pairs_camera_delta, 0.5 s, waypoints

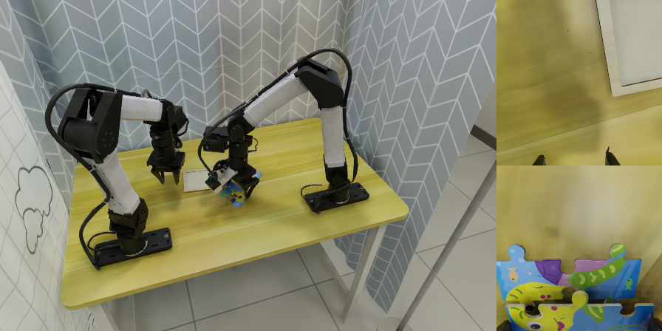R -33 71 1071, -4 77 63, -67 -49 55, 85. L -242 47 1034, 0 79 61, 100 4 -5, 38. Camera 752, 0 -78 -63

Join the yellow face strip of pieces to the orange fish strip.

R: position x=+7 y=+4 z=+3 rotation rx=-0.2 ry=+0.9 rz=-0.7 grip=-2 | L: position x=+0 y=+1 z=+0 rotation rx=+0.4 ry=-0.5 rz=-0.1 grip=-1
